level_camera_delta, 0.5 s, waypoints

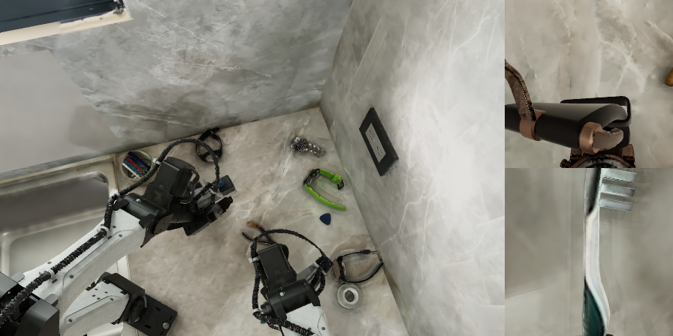R 83 828 31, 13 99 10, 68 -2 -73, 11. L -94 801 225, 48 84 25, 44 1 -90, 48. Camera 864, 0 93 38, 100 0 0

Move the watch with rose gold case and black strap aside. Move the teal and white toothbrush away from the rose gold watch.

R506522470500493501494 L500500500500500500495
